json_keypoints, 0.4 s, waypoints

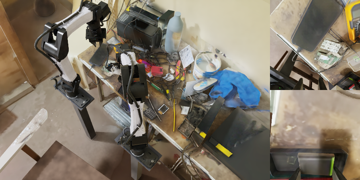R 236 50 27, 2 2 -100, 96 28 3, 42. L 249 272 152, 0 0 -100, 71 -70 0, 18. Camera -286 -451 1211, 38 32 -87, 66 -75 1
{"right": {"points": [233.3, 47.0, 147.4, 206.5, 41.4, 26.5, 266.0, 58.4, 28.3]}, "left": {"points": [248.6, 272.0, 272.3, 262.4, 258.4, 152.4, 235.2, 285.3, 152.3]}}

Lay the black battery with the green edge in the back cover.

{"right": {"points": [228.7, 40.5, 136.6, 200.9, 32.1, 16.6, 256.5, 48.3, 16.6]}, "left": {"points": [247.9, 272.5, 272.0, 261.3, 259.6, 152.0, 234.8, 285.8, 152.1]}}
